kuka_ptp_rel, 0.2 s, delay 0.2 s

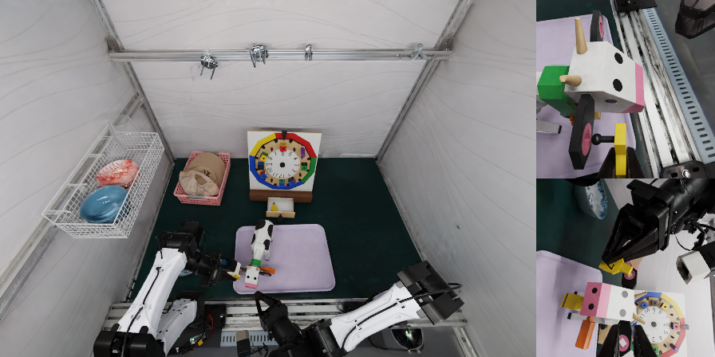R joints 115 91 53 1 70 -49, 16 87 191, 76 60 -24, 25 6 97, 14. L joints -3 55 40 -82 50 104, 85 172 147, -15 -75 -65, -98 20 -1, 5. Camera -121 64 881, 64 -1 -77, -2 -100 0

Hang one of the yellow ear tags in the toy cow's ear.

R: GRIP(14.4)
L: PTP_REL {A1 -0.23, A2 0.54, A3 0.21, A4 0.47, A5 0.05, A6 -0.32}
L: GRIP(0.0)
